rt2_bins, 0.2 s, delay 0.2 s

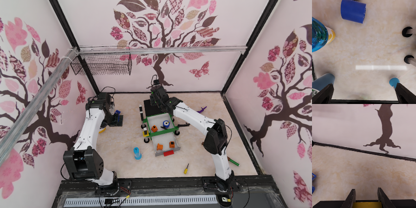R 476 49 258, 84 20 -50, 23 -97 0, 36. L 301 315 195, 20 1 -98, 1 -100 -1, 94. Camera -125 60 888, 64 -1 -77, -3 -100 -1

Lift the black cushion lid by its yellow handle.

0 127 128 128 127 128 128 103 128 128 128 128 128 128 1
